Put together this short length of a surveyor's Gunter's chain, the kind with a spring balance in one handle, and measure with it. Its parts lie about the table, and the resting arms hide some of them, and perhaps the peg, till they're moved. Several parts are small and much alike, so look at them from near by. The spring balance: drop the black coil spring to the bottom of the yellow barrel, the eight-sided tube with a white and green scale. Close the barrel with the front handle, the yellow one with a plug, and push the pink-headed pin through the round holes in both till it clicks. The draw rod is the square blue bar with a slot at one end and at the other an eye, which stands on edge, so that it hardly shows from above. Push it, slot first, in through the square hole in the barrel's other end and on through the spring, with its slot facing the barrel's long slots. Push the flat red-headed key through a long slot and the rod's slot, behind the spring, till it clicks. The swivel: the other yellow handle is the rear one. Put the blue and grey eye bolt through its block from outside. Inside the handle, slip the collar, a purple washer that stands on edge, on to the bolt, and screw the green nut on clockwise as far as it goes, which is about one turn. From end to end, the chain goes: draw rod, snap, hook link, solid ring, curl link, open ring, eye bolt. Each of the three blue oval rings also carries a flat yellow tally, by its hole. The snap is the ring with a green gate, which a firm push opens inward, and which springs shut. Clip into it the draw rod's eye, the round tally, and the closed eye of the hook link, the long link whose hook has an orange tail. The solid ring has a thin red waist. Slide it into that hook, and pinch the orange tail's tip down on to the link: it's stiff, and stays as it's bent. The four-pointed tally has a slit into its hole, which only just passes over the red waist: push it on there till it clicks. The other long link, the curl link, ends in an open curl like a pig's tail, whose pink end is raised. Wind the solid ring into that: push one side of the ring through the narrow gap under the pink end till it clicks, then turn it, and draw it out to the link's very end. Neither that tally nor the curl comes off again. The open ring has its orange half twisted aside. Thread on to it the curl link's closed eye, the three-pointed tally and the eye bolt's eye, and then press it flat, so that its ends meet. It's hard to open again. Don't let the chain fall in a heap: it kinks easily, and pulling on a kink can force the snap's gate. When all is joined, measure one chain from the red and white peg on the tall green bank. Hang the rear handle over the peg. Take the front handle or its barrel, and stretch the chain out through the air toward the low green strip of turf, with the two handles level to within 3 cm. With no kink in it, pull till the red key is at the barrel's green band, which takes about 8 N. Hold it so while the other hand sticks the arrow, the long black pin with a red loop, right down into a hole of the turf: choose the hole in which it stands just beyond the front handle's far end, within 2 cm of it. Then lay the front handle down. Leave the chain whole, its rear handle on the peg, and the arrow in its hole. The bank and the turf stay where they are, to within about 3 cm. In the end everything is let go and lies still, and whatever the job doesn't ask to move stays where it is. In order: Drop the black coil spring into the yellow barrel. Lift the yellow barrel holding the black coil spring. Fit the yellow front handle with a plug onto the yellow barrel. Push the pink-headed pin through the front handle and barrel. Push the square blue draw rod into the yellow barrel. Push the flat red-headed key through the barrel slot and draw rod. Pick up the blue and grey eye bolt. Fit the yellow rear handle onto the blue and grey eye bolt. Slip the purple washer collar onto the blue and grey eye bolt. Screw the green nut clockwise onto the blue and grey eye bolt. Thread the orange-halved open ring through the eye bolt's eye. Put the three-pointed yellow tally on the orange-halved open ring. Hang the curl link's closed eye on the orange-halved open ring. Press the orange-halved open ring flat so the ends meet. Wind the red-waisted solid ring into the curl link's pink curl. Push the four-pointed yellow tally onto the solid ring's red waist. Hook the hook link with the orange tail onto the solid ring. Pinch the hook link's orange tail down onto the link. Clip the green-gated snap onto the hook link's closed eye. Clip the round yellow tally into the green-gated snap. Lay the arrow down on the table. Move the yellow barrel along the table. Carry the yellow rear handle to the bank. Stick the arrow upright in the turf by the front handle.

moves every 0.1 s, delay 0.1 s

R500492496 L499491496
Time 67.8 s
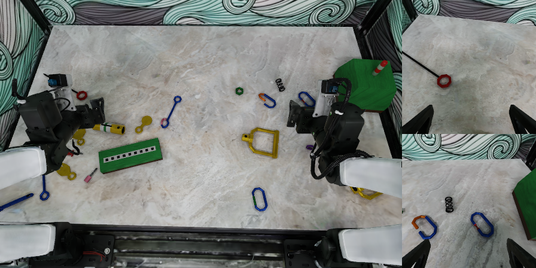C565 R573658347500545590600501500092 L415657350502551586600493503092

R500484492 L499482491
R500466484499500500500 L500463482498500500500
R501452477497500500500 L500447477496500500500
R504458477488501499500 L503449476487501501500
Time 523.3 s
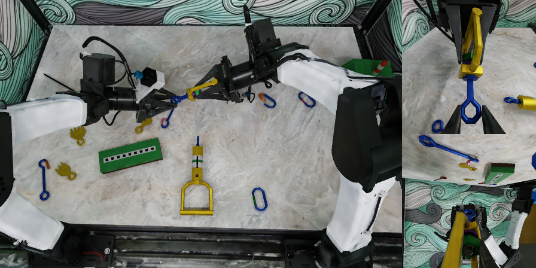C565 R496638344408537489515509402024 L481645342593534516515506401024

R497500501 L501496502
R497501501 L501497502
R497501500 L501497502
R497501500 L501497502
R497501500 L501497502
R497501500 L501497502
R497501500 L501497502
R498501500 L501497502
R498501500 L501497501
R498501500 L501497501
R498501500 L501498501
R497501500499500501522 L501498501
R498501500499500501522 L501497501
R498501500499500501519 L501497501
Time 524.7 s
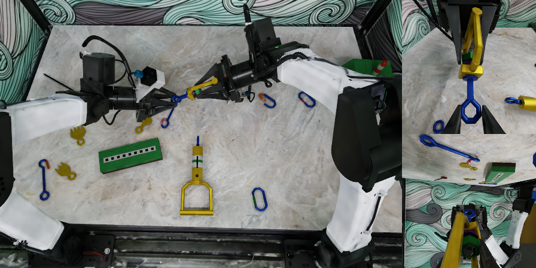C565 R494637342407536487517508402044 L482644343592534516515507401024

R504504505 L497499501
R505505505 L497499501
R505505505 L497499501
R505505505518495501500 L494500501
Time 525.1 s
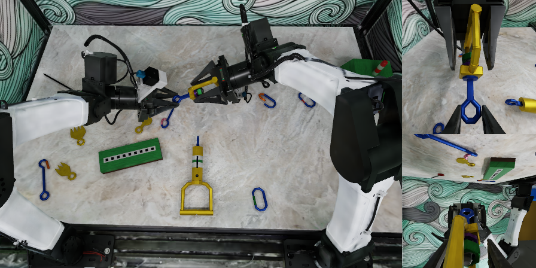C565 R494637343407535487517508402044 L482644343592534517515507401024

R505505505536489504500 L491500502
R505505505537488504500 L491501502
R505505505547484506500 L491501502
R506505506556482507500 L492501501
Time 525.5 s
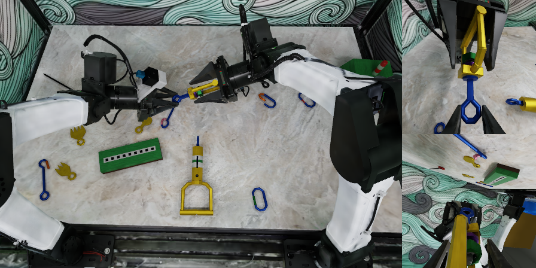C565 R493637342407535487527537411044 L482644343592534517515509402024

R506505506565478509500 L493501500
R506505506570477510500 L493501500
R507505506573476510500 L493501500
R507506506575476510500 L493501500
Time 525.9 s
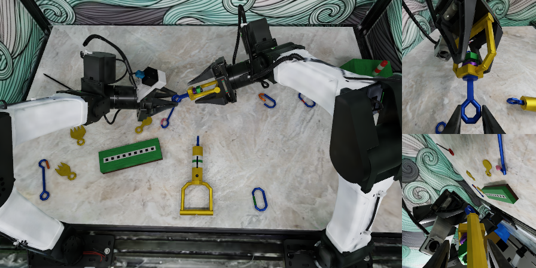C565 R493637342407534486536582455044 L482644343592534517515509402024

R507506506576476510500 L493501500
R508506506576476510500 L494500499
R508506506577476510500 L495501498
R508505506577476510500 L496501497
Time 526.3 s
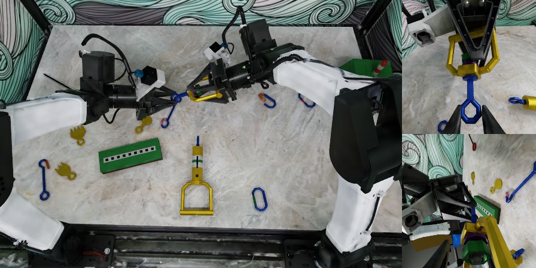C565 R493638343407534485529592525044 L481644344592534519516510402024

R508504507578476511500 L496502496
R508502507578475511500 L497502495
R507500507579475512500 L497502495497501498490
R507499506579474512500 L497503495497501499490
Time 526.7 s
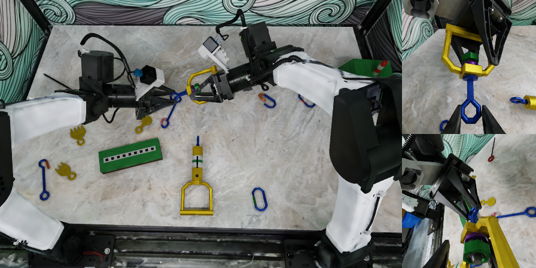C565 R493639343408536486509555583044 L481643345592534519516511402024

R506498505579473513500 L497504494497501499490
R505497504578472513500 L497505494496501499490
R505496503578472514500 L497505494496500499490
R505497502576472514500 L496506495496500500490
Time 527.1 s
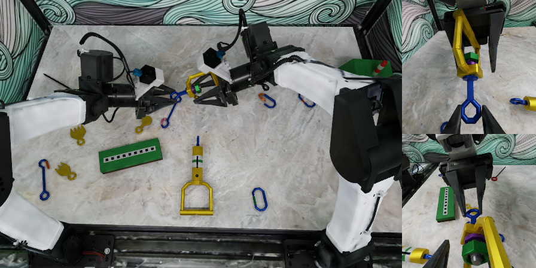C565 R494639344408537487481487597044 L481643344593533518515511402024

R504497501575472513500 L496507496496500500490
R504498500574472513500 L496507496496500500490
R505500500554480509500 L496507496496499500490
R505500500534487506500 L496506497497499500490
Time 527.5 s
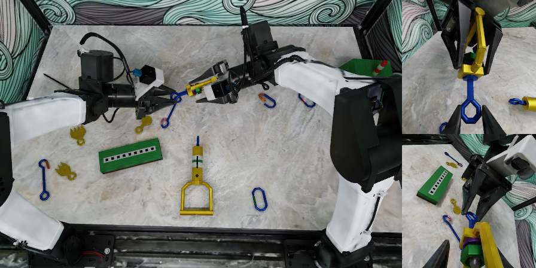C565 R493638345408537488464428559044 L481643344593533518515511402024

R505501500517494503500 L496506497497499500490
R506501501508497501500 L496506496497500500490
R506502501504499501500 L496506496497500500490
R506502501 L496506496497500500490
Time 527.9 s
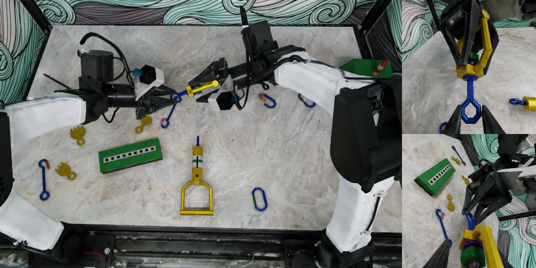C565 R493638344408536488462420546044 L481643344593533518515511402024

R506502501 L496506496497500500490
R506502501 L496506496496500500490
R506502501 L496506496497500500490
R505502501 L496506496497500500490
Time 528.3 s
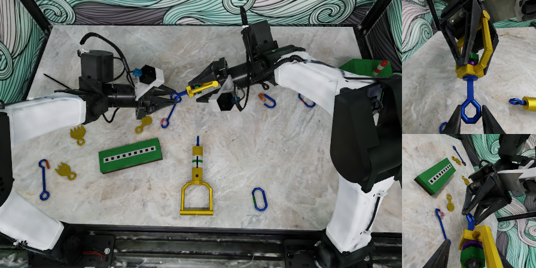C565 R493637344407536487463419545044 L481643344593533518515511402024

R505503501 L496506496497500500490
R505503502 L496506496497500500490
R505503502 L496506496497500500490
R508502503499502498500 L496506496497500500490
R510500503498502497500 L496506496497500500490
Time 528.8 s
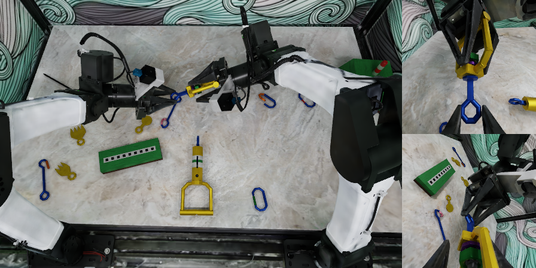C565 R493637344407535487463418544044 L481643344593533518515511402024

R513499504498503497500 L497505496497500500490
R512499505499503497500 L498504497
R511499505499503497500 L499503498
R510499504500503497500 L499502498
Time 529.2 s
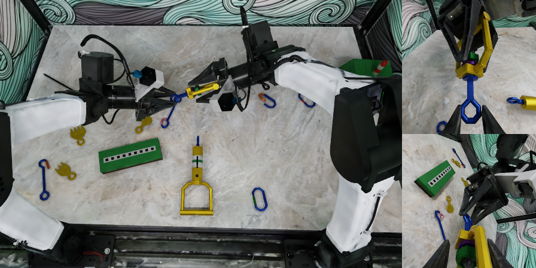C565 R493637344407535486463419545044 L481644343593533517515509402024

R510499504500503497500 L499502498
R510499504500503497500 L499502498
R510499504500503497500 L499502498
R510499504500503497500 L499502498
R510498505500503497500 L499502499
R510499504500503497500
R509498504500502497500
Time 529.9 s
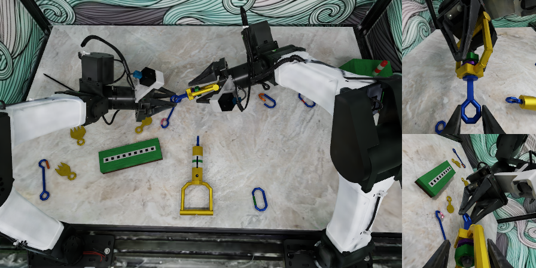C565 R494637344407535486463419546044 L481644343593534517515508401024

R509498504500502497500
R508498504500502497500
R508498505501502497500
R508498505501502497500
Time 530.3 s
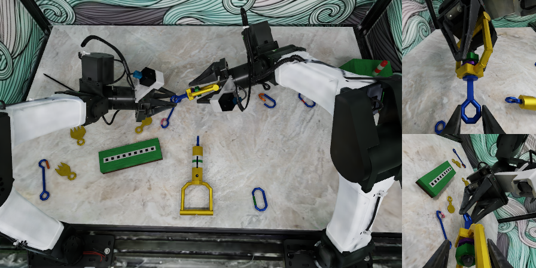C565 R494637343407535486463420546044 L481644343593534517515508401024

R508498505501502497500
R508498505501502498500
R507498504499504498500
R506499504496504498500
R509499505495505497500
R511498506494506496500
R511497506495506497500
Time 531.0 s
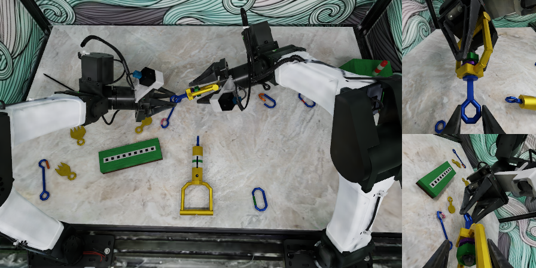C565 R494637343407535486463421549044 L481644343593534517515508401024

R510497506496506497500
R508497506498505497500
R507497505499504497500
R507497505499504498500
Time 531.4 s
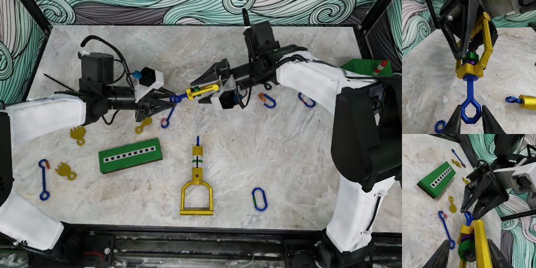C565 R495638344407535487463423551044 L481644343593534517515508401024

R507497505499504498500
R507497505500504498500
R507497505500504498500
R507497504500504498500
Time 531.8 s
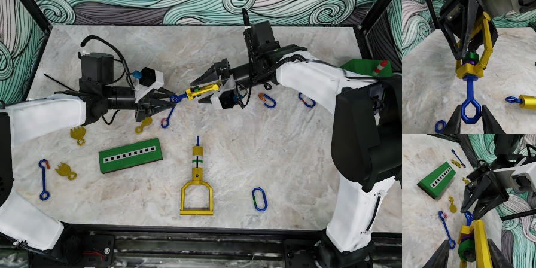C565 R495638344407535486463423552044 L481644343593534517515508401024

R507497504500504497500
R507497504500504497500
R507496505500504498500
R507496505500504498500
R507496505500504498500
R507496505500503498500
R507496505501503498500
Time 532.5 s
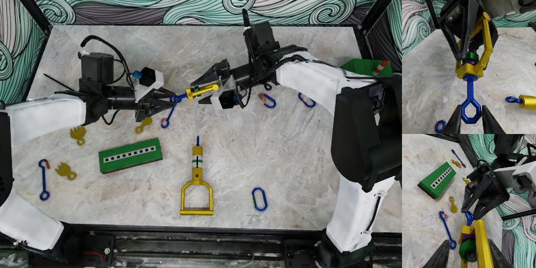C565 R495638343407535486463424553044 L481644343593534517515508401024

R507495506501503498500
R507495507502503498500
R506495507502503498500
R506495507502503498500
R506495507502503498500
R506495507502503498500
R506495507502503498500
R506495507502503498500
R506494507502502499500
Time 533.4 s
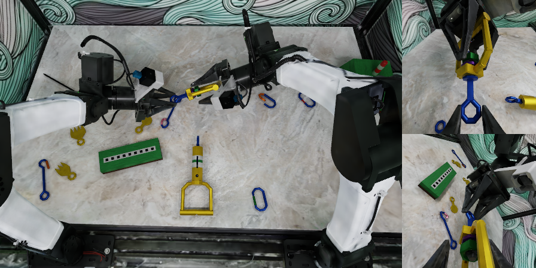C565 R495638344408536487463424554044 L481644343593534517515508401024

R504494506502502499500
R502495504
R501497501
R501498501
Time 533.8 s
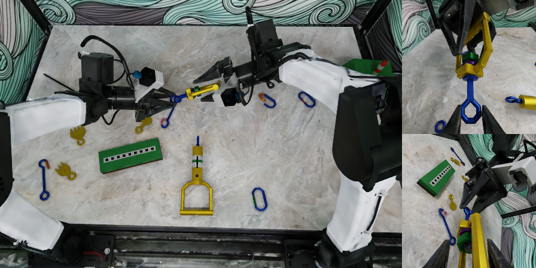C565 R496637345408536488463424553044 L481644343593534517515508401024

R501498501
R501498501
R501498501
R501498501
R500498501
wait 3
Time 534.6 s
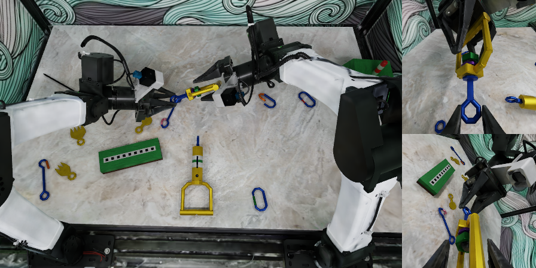C565 R496637345408537489463423553044 L481644343593534517515508401024

hold
R500499500500500500460 L502499500
R500499500500500500460 L503499501
R500499500501500500477 L503499500
R500499501501500500477 L503499500
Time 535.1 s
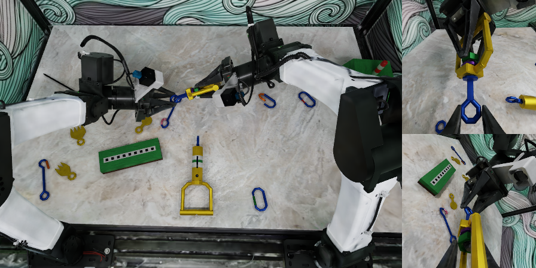C565 R496637345408537489463425555025 L481644343593533517515508401024

R499498501501500501477 L503499500
R499499501 L503499501
R500498501482507498490 L503499501
R500499500463515495490 L503499501
R500499500447521493490 L503499501
R500499500438525492490 L503499501
R500499500433527491490 L503499501
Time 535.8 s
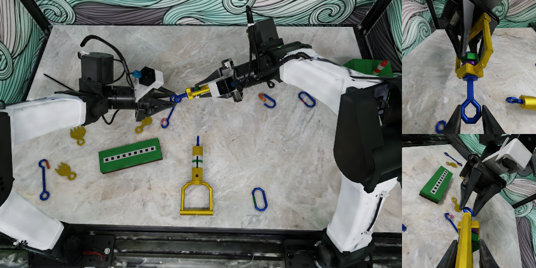C565 R496637345408537489471453583025 L481644343593533517515509402024

R500500500431527491490 L503500501
R500500500430528490490 L503500501
R501501500430528490490 L503500501
R501500500429528490490 L503500501
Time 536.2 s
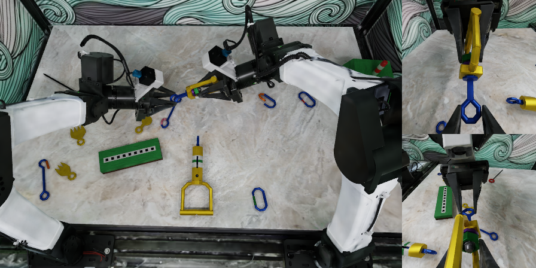C565 R496637345408537489498524597025 L481644343593533517515508402024

R501500500430528490490 L503499501
R500500500430528490490 L503499501
R500499501430528490490 L503498502
R500499501430528490490 L503498502
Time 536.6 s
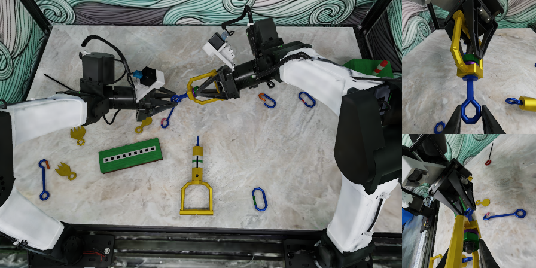C565 R497638344408537489524578558025 L481644343593533516515508401024

R500499501430528490490 L502498503
R499499502431528491490 L502498503
R499499502431528491490 L502498503
R499499502431528491490 L502498503
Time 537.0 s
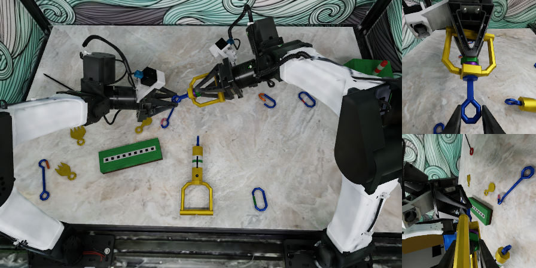C565 R497638344408537489538593498025 L482644342593533516514508401024

R499499503431528491490 L502498504
R499499503451520493490 L501498504
R499499503468513496490 L501498505
R499500503480508497490 L501498505505499502490
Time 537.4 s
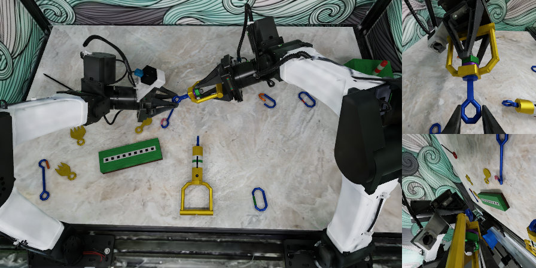C565 R497637343408537489538579451025 L482644342593533515515502401025

R499500503485507498490 L501499506506499502490
R499500503487506498490 L501499506507499503490
R499501503489505499490 L501499506507499503490
R499501503491504499490 L501499506507499503490
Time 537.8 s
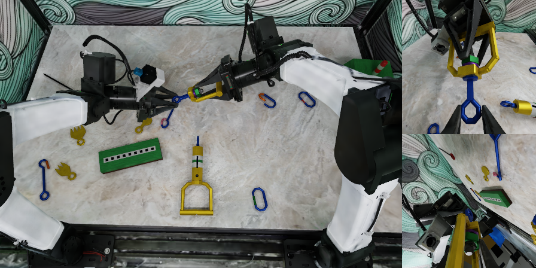C565 R497637343408537489537575445025 L482643342594532514515501401024

R499501503492504499490 L501499506508499503490
R499501503493503499490 L501499506508499503490
R499501503493503499490 L501499506508499503490
R499501503493503499490 L501499506508499503490
R499501503493503499490 L501499506508499503490
R499501503493503499490 L501499506508499503490
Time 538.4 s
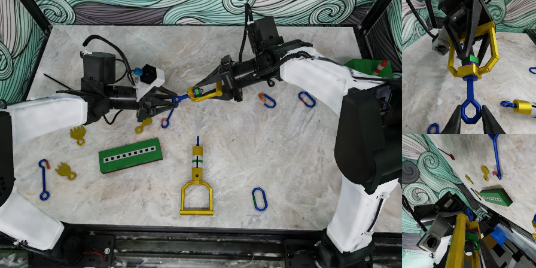C565 R497637343408537489537574444025 L482643342594532514515501401024

R499501503493503499490 L501499506507499503514
R499501503493503499490 L501500505506499502514
R499501501494502500490 L501500504504499501512
R499502501 L499501500497499500500
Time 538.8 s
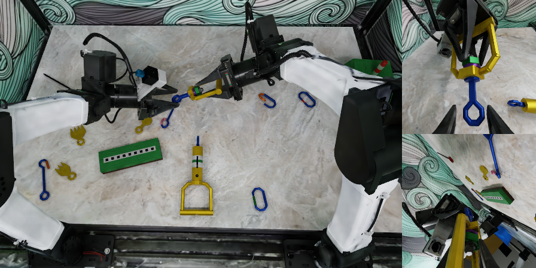C565 R497637344408538490535567435025 L483643344593533518514514402037

R499502501504498502490 L499503498493499500500
R499502501505497502490 L499503497492498499500
R498502501506497502490 L500503497490498503500
R498502501506497502490 L501503497488498507500
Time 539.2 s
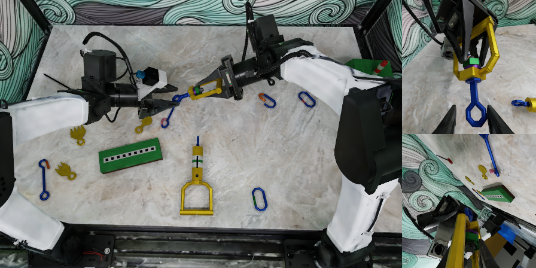C565 R497637344408538490535566434025 L483642344593533518513516402037

R498502501506497502490 L502502497485498514500
R498502500507496502490 L502502496483498519500
R497502499507496502490 L501503493481497524500
R497503498506496502490 L499507490480497526500
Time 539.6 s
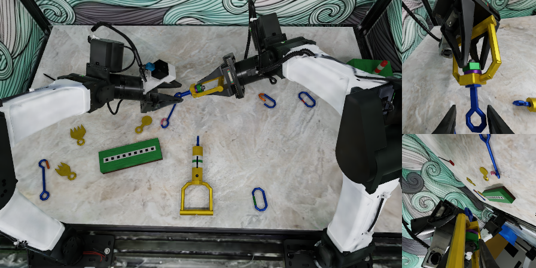C565 R498636346408538492534567433025 L486639346587547516510516402037

R496505496506496502490 L496513488478496528500
R496504497506496502490 L494523483474495530500
R496504497506496502490 L492529480471495531500
R496504497506495502490 L491527478472494532500
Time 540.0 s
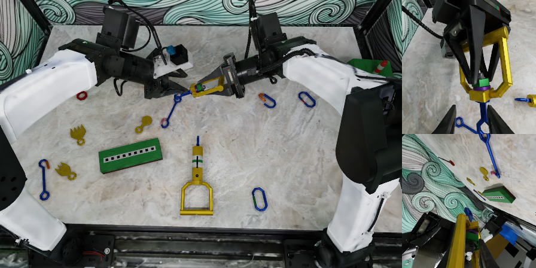C565 R498636345408538492534566433025 L489636349573567514506514401037

R496504497507495502490 L490523477473494532500
R496503496506495503490 L490520476474494531500
R495502497507495504490 L489519477478494523500
R494502496507494504490 L488518477481494515500
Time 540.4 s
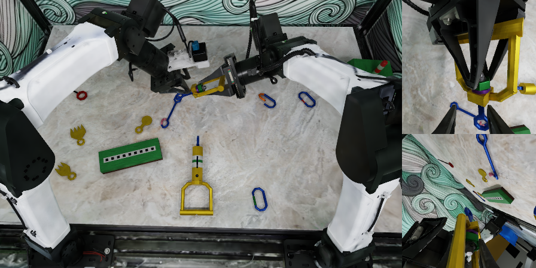C565 R499637346409540492534565432025 L490637348551586506504505400037

R493501496507494504490 L487517477483493509500
R493501496507494504490 L488514482485493506500
R493501496507494504490 L491512485487493505500
R494501496507494504490 L492511486487493504500
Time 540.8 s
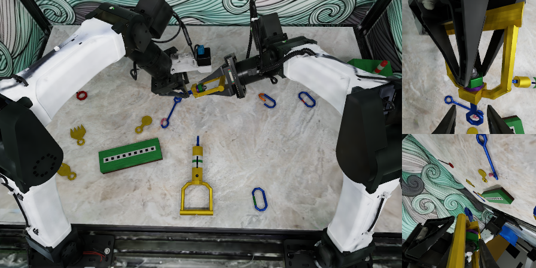C565 R499637346409540492534565432025 L489638346548588504504502400037

R493501496507494504490 L493510487487493503500
R494501496507495504490 L494510487488493503500
R495501497506495504490 L494510487488493503500
R495502497506495504490 L494510487488493503500
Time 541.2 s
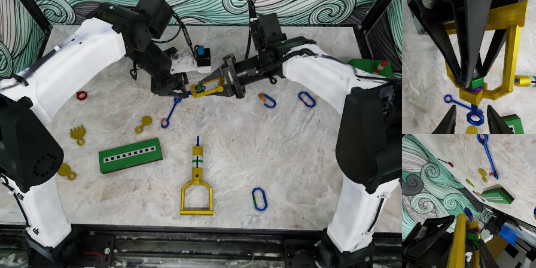C565 R498637345409540492534566433025 L488638346547588504504502400037

R496502497506495504490 L494510487488493503500
R496502497506495504490 L494510487488493502500
R496502497506495504490 L495510487488493502500
R496502497506495503490 L495510487488493502500
R496502497506495503490 L495510487488493502500
R496502498505496503490 L495510487488493502500
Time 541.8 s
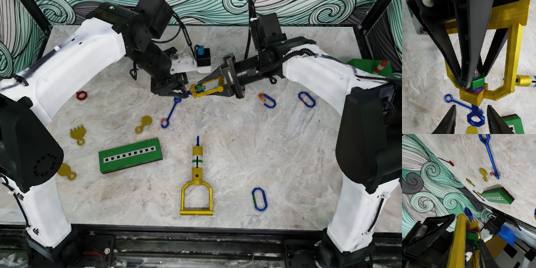C565 R498636345408539492535567435025 L488638346547588504504502400037

R496503498504497503490 L495510487488493502500
R496503498504497502490 L495509487488494502500
R497503498503497502490 L496508489490495502500
R497504497503497502490 L498505492493497501500
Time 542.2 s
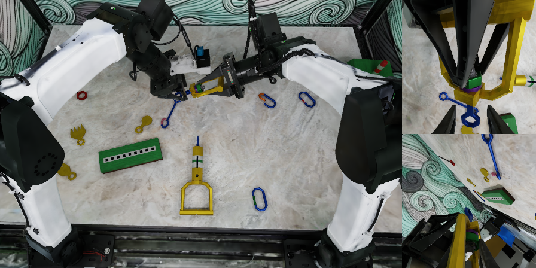C565 R498636345408539492535568436025 L487640344544590500508496400037

R497504497503497502490 L499502495496498500500
R497504497503497502490 L500501496497499499500
R497504497503497502490 L500500497497499499500
R498504497503497502490 L500500497497499499500
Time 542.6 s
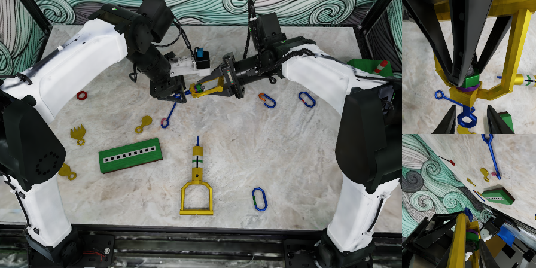C565 R498636345408538492535569437025 L487641344544590499509494401037

R498504497502497502490 L500500497497499499500
R499505498 L500500497497499499500
R500505498 L500500498
R500505499
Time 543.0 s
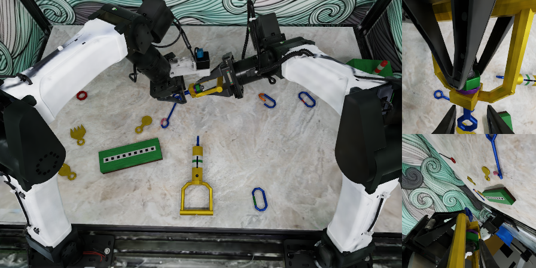C565 R497636345408537491535570438025 L487641343543590498509493401037

R500504499
R500504499 L501498499
R500505499 L501498499
R500505499 L501498499
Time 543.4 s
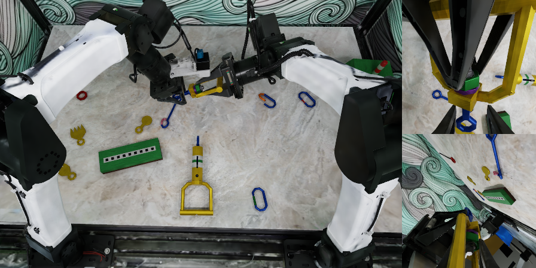C565 R497636345408537491535570438025 L487641343544590497509492401037

R500504499 L501498500
R500503499 L501498500
R500503499 L501498500
R500503499 L501498500
R500503499 L501498502498500499486
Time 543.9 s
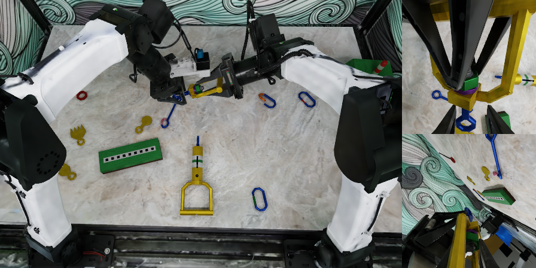C565 R497636345408537490535571438025 L487641343544590497509492401037

R500503499 L500497505497501499486
R500503499 L501498505496502499492
R500502499 L500499503495503499500
L497500500496502499500
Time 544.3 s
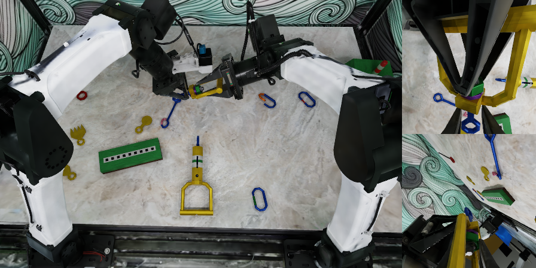C565 R497637345408537490535570438025 L489640345545589494508489401024

L496500499497502499500
L497499499
L498499499
L498500500
